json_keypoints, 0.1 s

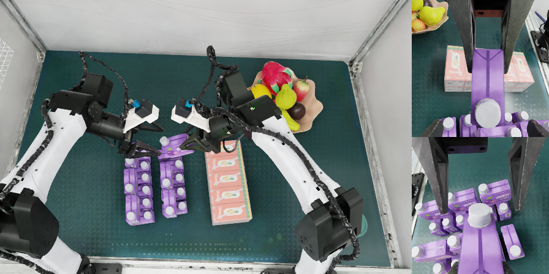R 323 30 218, -14 81 -58, 97 -1 -25, 29. L 324 98 214, -9 -87 -48, -97 -3 23, 71. Camera 40 -20 907, 39 0 -92, 3 -100 2
{"right": {"points": [339.7, -66.8, 287.0, 299.4, 30.1, 223.9, 346.8, 29.6, 211.8]}, "left": {"points": [334.6, 202.9, 271.6, 279.6, 96.7, 224.9, 368.4, 99.4, 203.5]}}

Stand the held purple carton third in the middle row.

{"right": {"points": [336.6, -68.7, 291.1, 298.4, 28.9, 228.6, 341.7, 28.7, 217.9]}, "left": {"points": [334.7, 191.0, 270.9, 281.8, 84.2, 225.7, 365.8, 85.6, 206.1]}}
